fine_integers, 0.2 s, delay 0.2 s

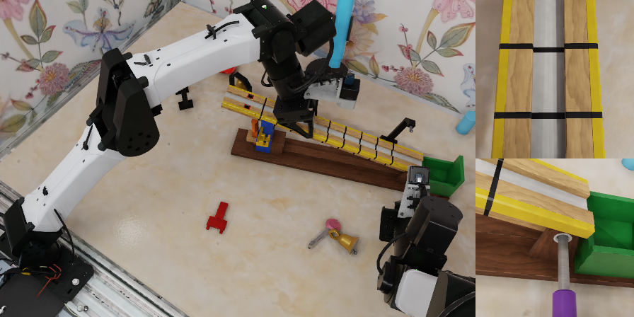R 448 -232 52, 86 14 -49, 29 -93 24, 13. L 469 3 118, 13 -43 -89, -95 -30 1, 50. Camera -7 -140 714, 46 30 -83, 54 -84 -1
44755,-23155,5177,25962,5851,15547,1316,46854,349,11781,22726,-16571,5349,4997

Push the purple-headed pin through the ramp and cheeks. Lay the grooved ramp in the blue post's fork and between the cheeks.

44526,-23217,5142,26113,5732,15657,0,46986,-53,11675,22577,-16641,5486,906
